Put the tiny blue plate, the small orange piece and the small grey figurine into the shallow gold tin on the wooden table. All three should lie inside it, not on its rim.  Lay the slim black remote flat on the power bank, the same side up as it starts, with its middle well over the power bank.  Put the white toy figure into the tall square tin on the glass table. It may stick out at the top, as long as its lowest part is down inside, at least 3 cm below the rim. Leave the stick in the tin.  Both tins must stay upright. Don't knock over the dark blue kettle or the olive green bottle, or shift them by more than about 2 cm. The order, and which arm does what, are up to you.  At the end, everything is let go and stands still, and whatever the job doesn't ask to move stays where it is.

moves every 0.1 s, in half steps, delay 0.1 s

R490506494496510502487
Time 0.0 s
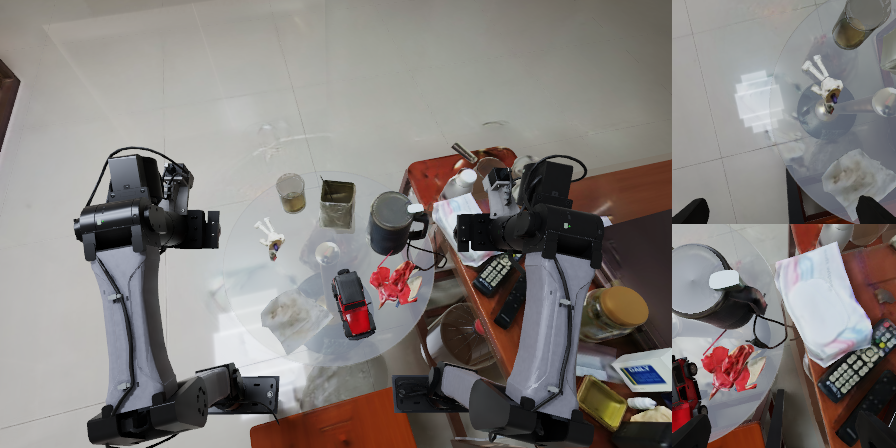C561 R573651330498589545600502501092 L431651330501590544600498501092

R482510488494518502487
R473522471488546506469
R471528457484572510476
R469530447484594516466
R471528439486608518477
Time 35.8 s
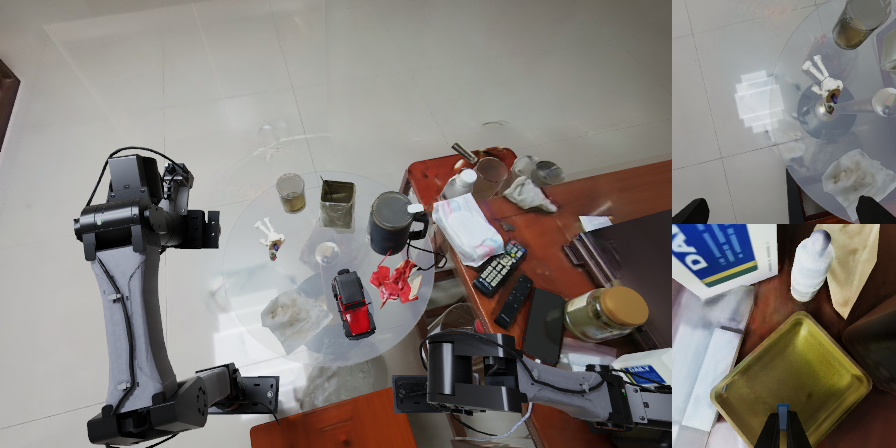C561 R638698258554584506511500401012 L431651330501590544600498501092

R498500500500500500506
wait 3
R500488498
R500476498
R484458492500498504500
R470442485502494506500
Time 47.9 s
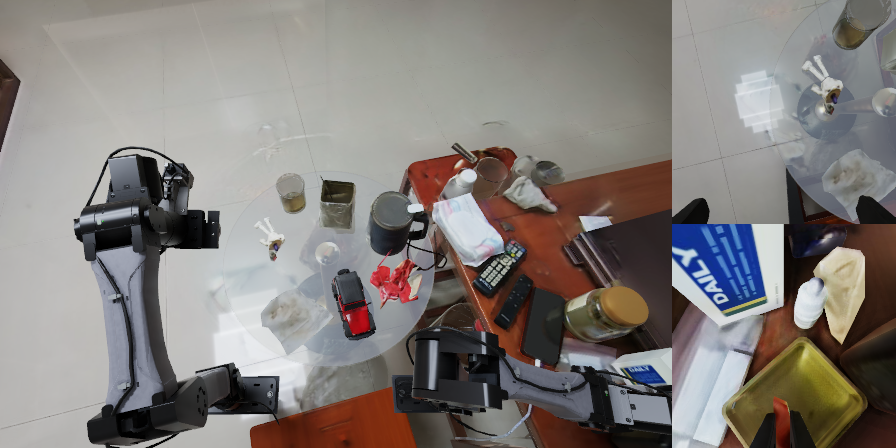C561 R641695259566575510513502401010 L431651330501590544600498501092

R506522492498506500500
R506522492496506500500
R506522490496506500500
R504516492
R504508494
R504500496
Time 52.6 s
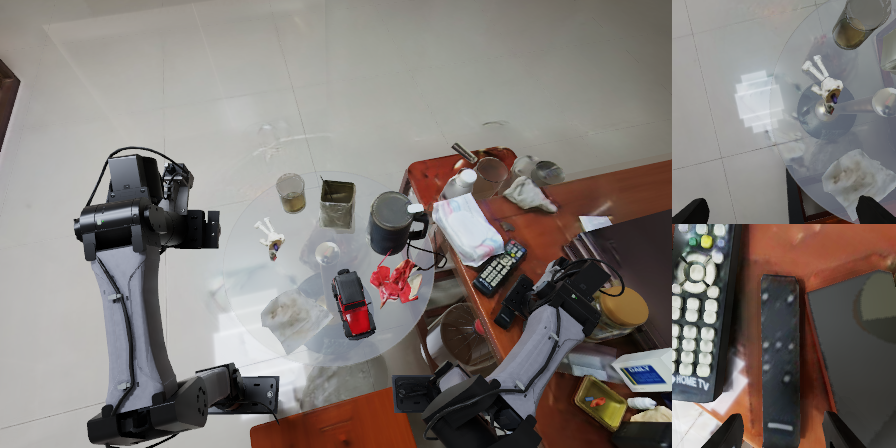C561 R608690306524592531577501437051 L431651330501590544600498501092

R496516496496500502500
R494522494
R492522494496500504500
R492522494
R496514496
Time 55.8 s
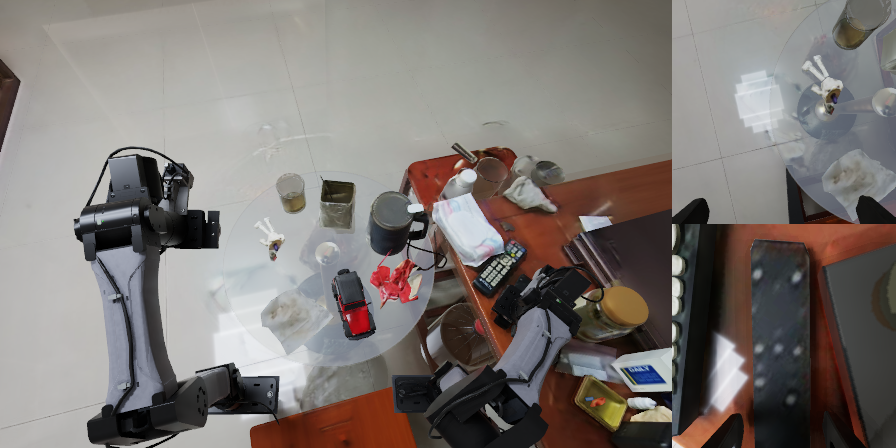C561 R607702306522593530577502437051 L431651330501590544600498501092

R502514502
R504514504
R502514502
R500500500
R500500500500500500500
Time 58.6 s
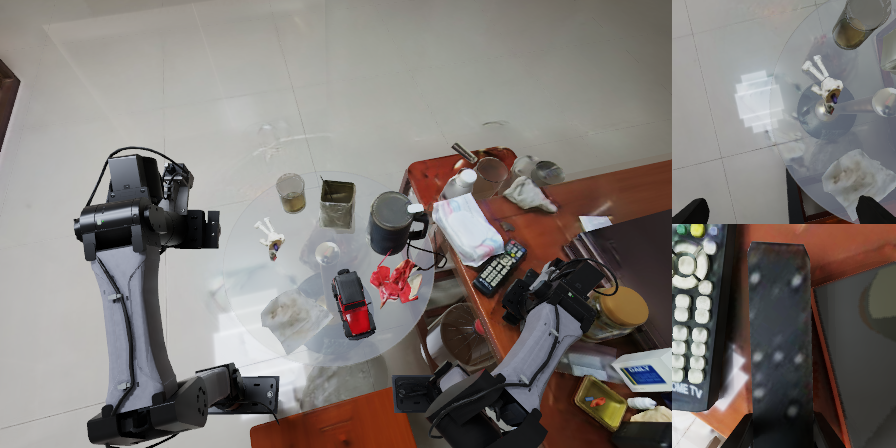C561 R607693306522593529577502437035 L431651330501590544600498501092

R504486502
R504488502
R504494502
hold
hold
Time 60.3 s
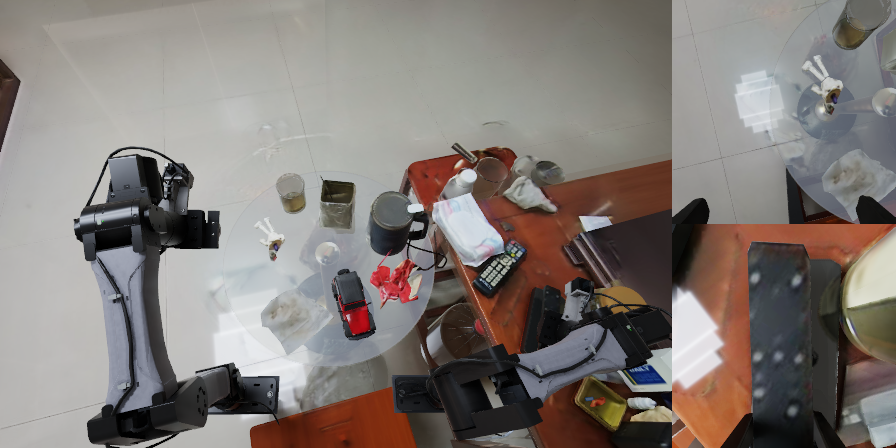C561 R620690291517593533593496463035 L431651330501590544600498501092

R524528503506490506490
R518528506508490504490
R512526512508490500490
R508526512508492502490
R498532512508492506490
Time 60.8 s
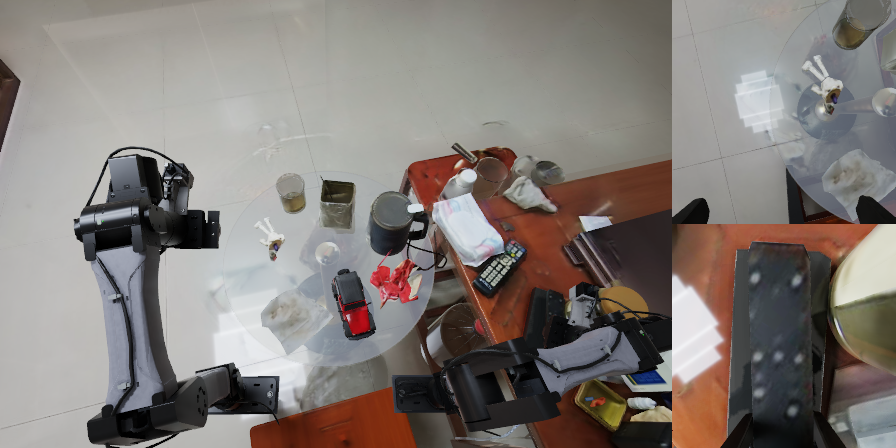C561 R623692290517593533594496465035 L431651330501590544600498501092

R490538510508492510490
R484542508506492512490
R482542508506494512490
R486538508506494512490
R488532508506494510490
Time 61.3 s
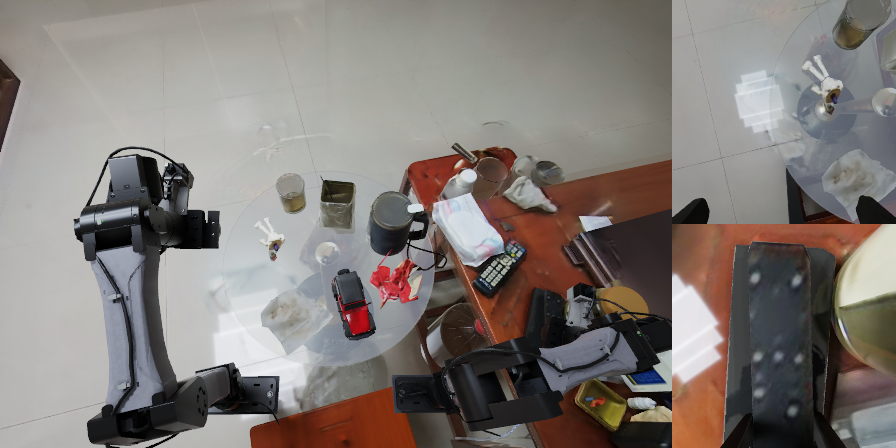C561 R622695290515593533594497466035 L431651330501590544600498501092

R490528508506494508490
R490526508508494508490
R490526508508494508490
R490526508506494508490
R490522508506496508490
R494512508504496504490
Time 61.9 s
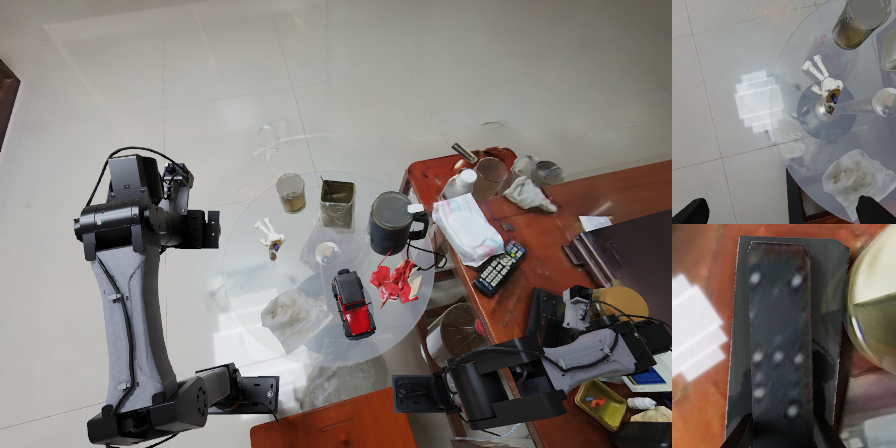C561 R621698291511593534594501467035 L431651330501590544600498501092

R498504504
hold
hold
hold
hold
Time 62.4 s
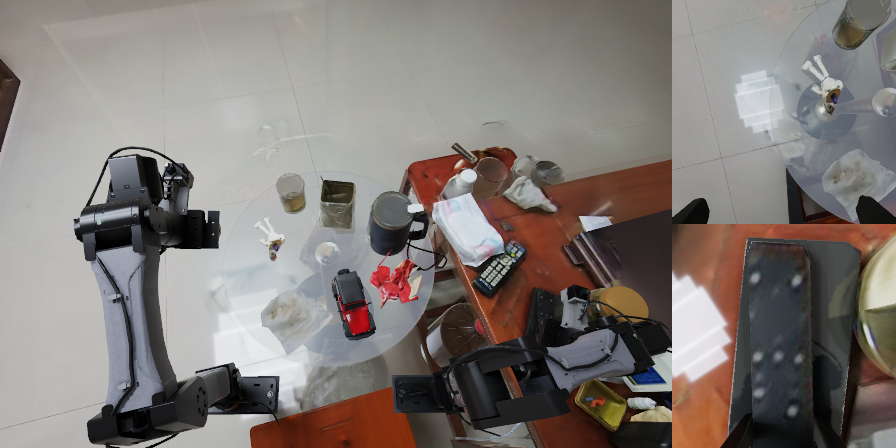C561 R621698291511593536595501468035 L431651330501590544600498501092

R500502500500502502516
R500500500500502502516
R498500500500502502512
R500500498
hold
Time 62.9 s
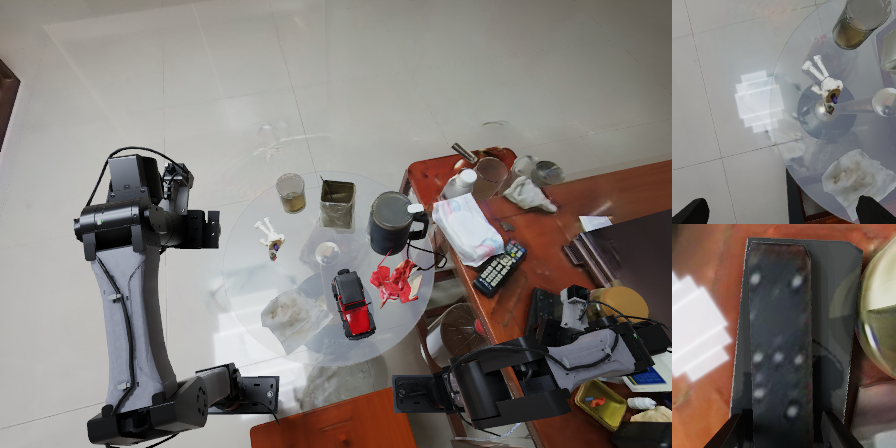C561 R621698291510593536595502468049 L431651330501590544600498501092

hold
R498484500
R498468500500500500500
R498434518510494496500
R497404536518490494500
R485418562516486494500
R470446579510484498500
R458470591506484502500
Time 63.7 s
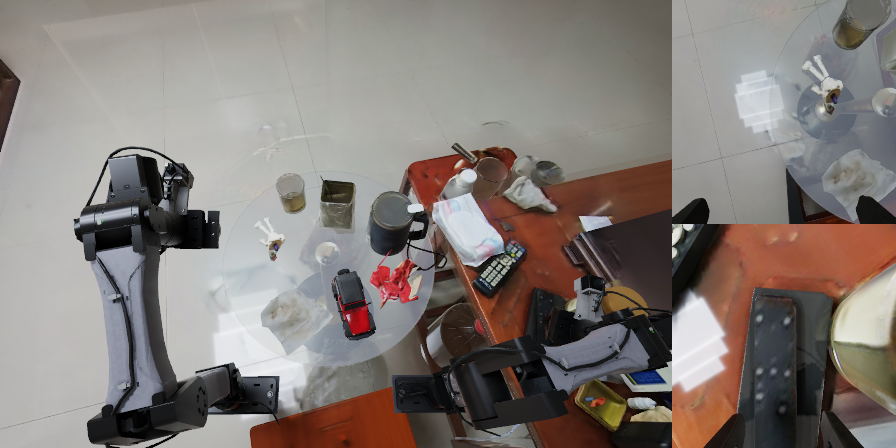C561 R622688299511590543597500475049 L431651330501590544600498501092

R460476587502484502500
R470476583498484500500
R474482579496484500500
R478492578488482500505
R482496576484478500505
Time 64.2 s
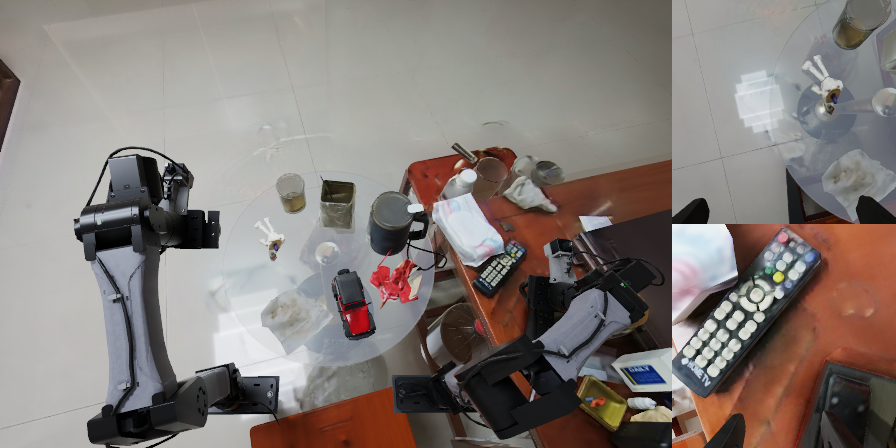C561 R612687317500590544600504492051 L431651330501590544600498501092

R488494568482480498500
R493496566476478499500
R493500564468474501500
R495500544472482501500
R497504536466480503500
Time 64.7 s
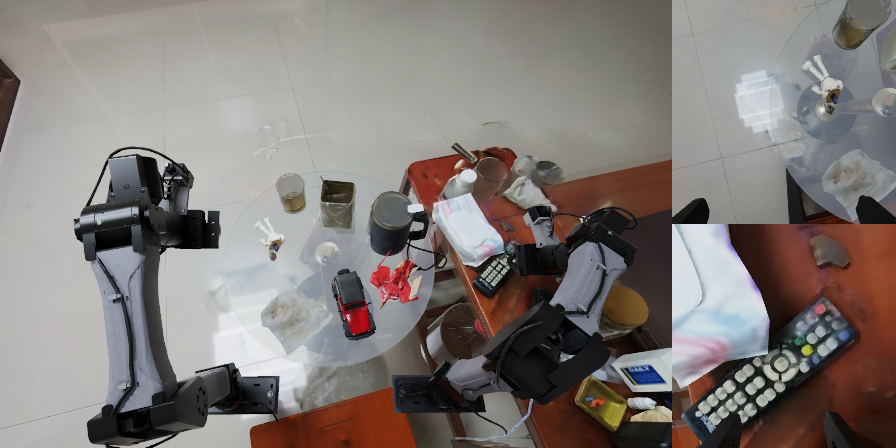C561 R612687335491594534599505510054 L431651330501590544600498501092

R499502532458476505500
R515496552466476499500
R515500554476478493500
R517498544484482492500
R517494532490488490500
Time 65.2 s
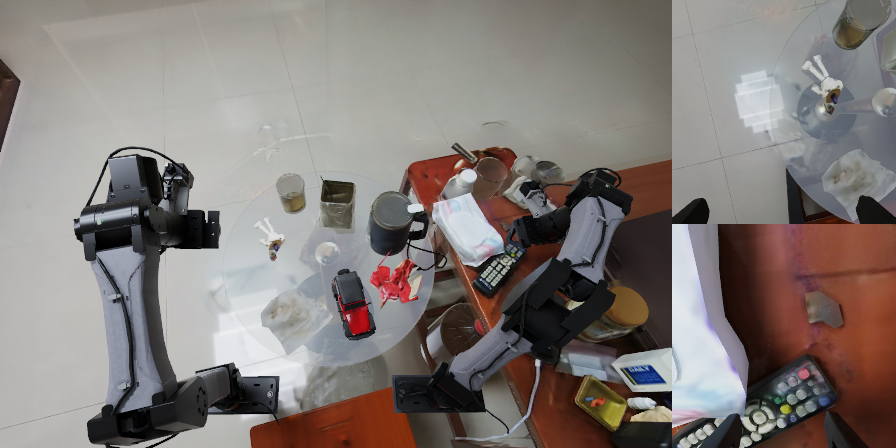C561 R616688349488597521598507520054 L431651330501590544600498501092

R521504540494488490500
R517512542494488490500
R521516548496488488500
R517516544496488488500
R513510532496490490500
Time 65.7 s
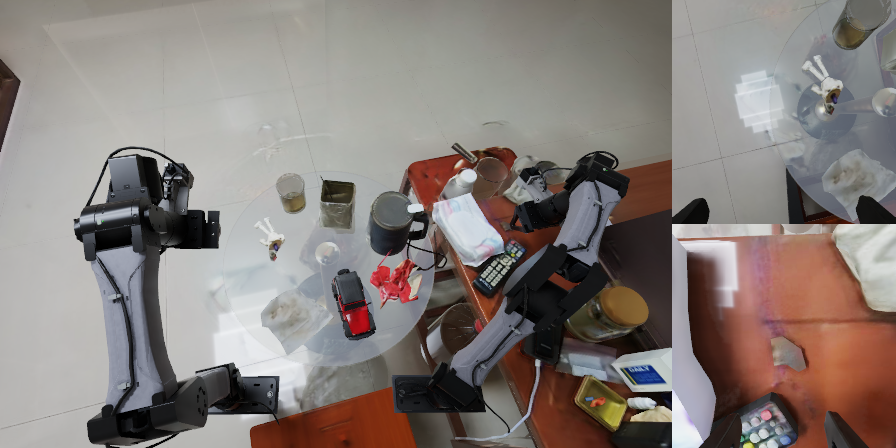C561 R620690359491597523597503525054 L431651330501590544600498501092

R510514522494490492500
R504518512492492494500
R500524504488492496500
R498522504488492496500
R498520504490492496500
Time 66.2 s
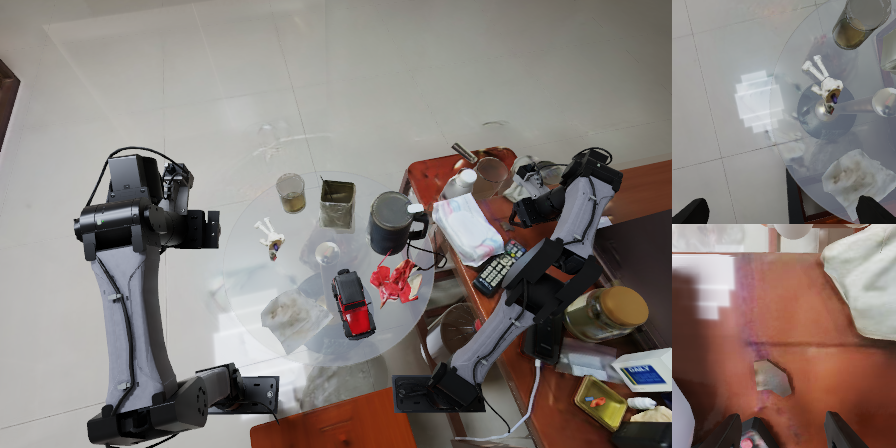C561 R622693363492597522596502527054 L431651330501590544600498501092

R496518500490492496500
R496518500490492496500
R496516500490494496500
R496514500490494496500
R498506498492494496500
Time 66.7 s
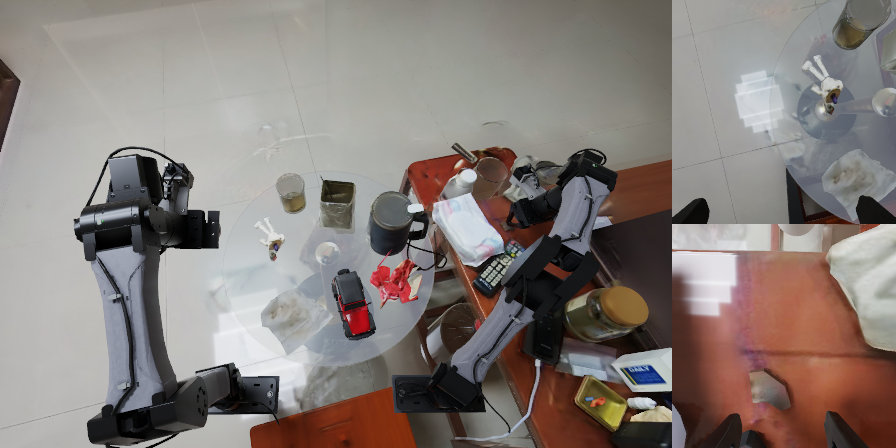C561 R622696364491598520596503528054 L431651330501590544600498501092

R498502498494494494500
R498500496492494494500
R496502496492496496500
R496502496494496496500
R496504494494498498500
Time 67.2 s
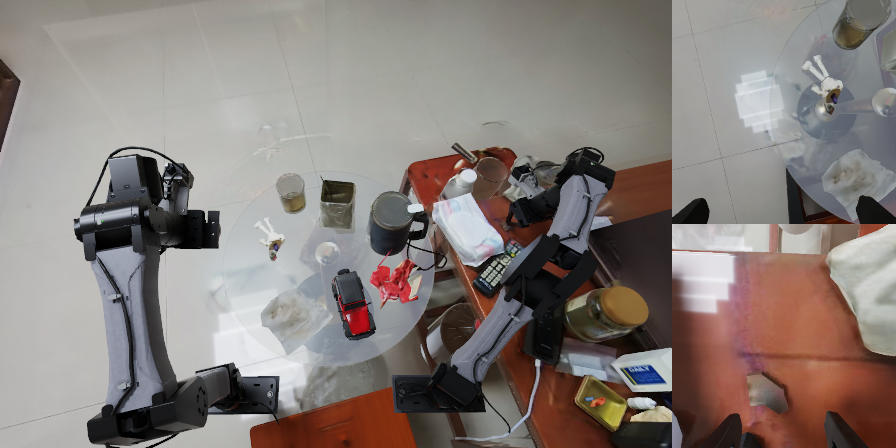C561 R622696364492598519595502530054 L431651330501590544600498501092

R498504494
R498504494
hold
hold
hold
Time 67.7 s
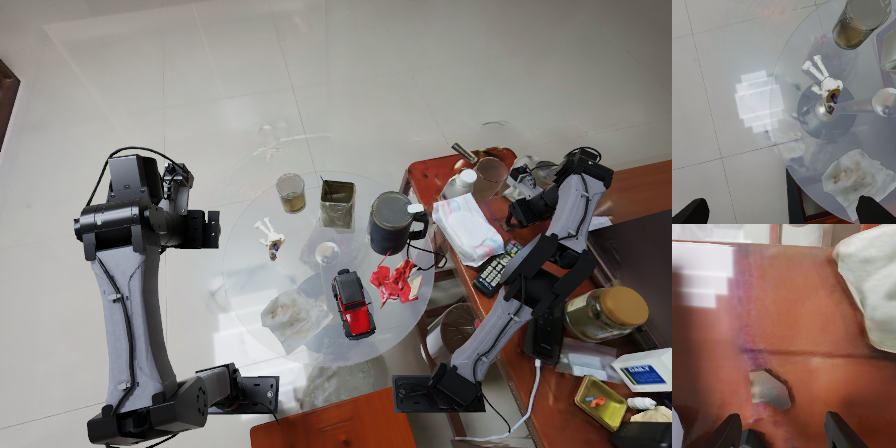C561 R622696364493598517595501530054 L431651330501590544600498501092

R496506500500498502500
R494512500500496502500
R492514500500494502500
R490518500502492500500
R490516502504492500500
R494508506506494498500
R500496514512496496500
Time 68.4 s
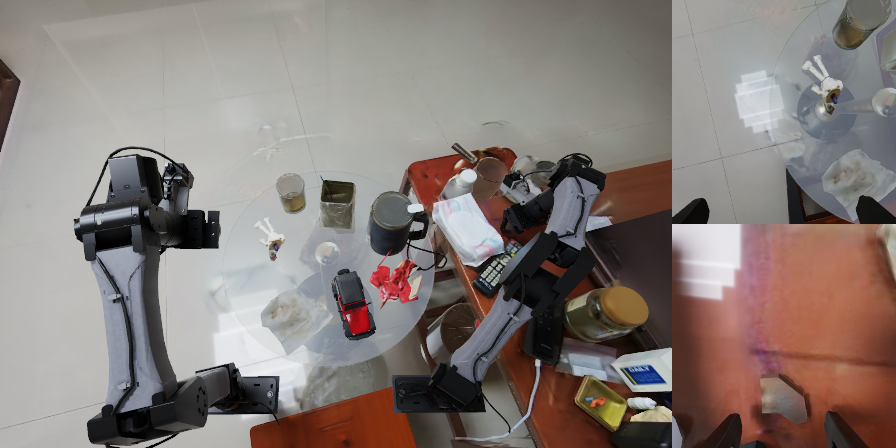C561 R619702361489599511594506534054 L431651330501590544600498501092

R502492516514496494500
R502490514512496494500
R502492514512498496500
R500500500500500500500
R500500500
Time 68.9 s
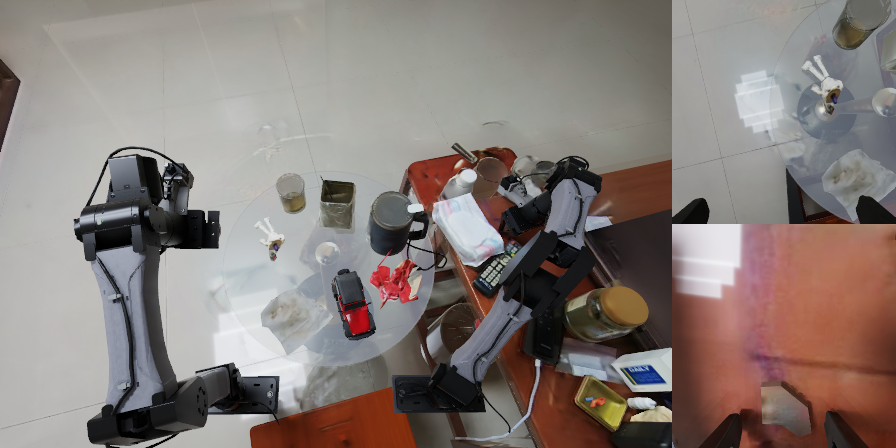C561 R619703361490599512593505535054 L431651330501590544600498501092

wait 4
R502498502502500500495
R500498502502500500495
R500498502502500500494
R500498502502500500494
R500498502502500500494
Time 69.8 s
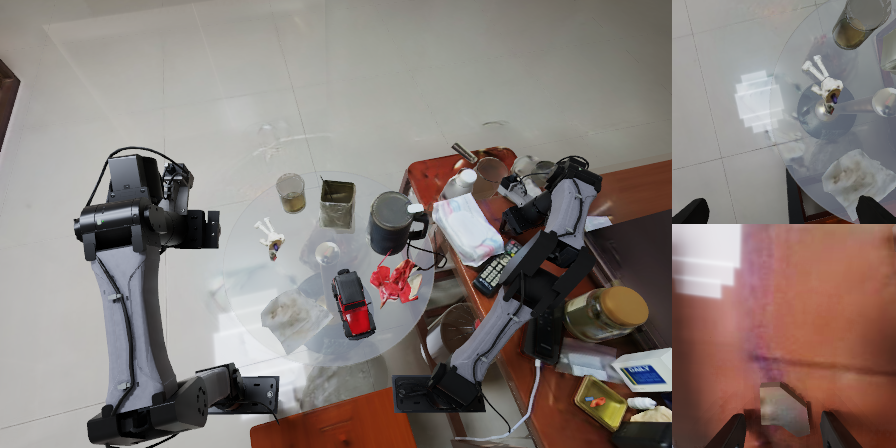C561 R619703362490599512593505535046 L431651330501590544600498501092

R500498502502500500494
R500498502502500500494
R500498502502500500494
R500498502502500500494
R500498502502500500494
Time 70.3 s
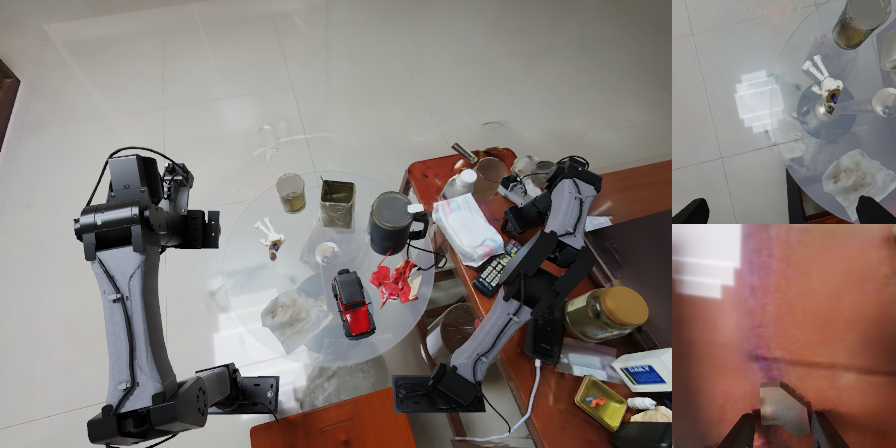C561 R619703362490599512593505535036 L431651330501590544600498501092

R500498502502500500494
R500498502500500500494
R500498502500500500494
R500498502500500500494
R500498500500500500495
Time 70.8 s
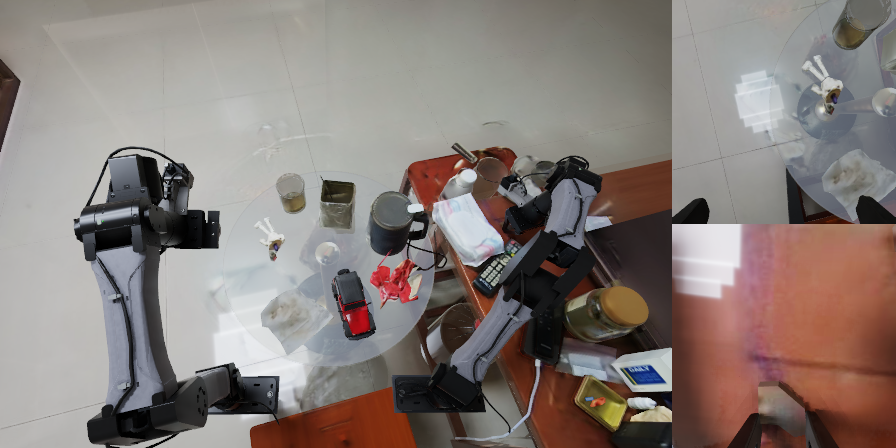C561 R619703362490599512593505535029 L431651330501590544600498501092

R500498502502500500495
R500486500500500500507
R500474500
R500448500
R498432496
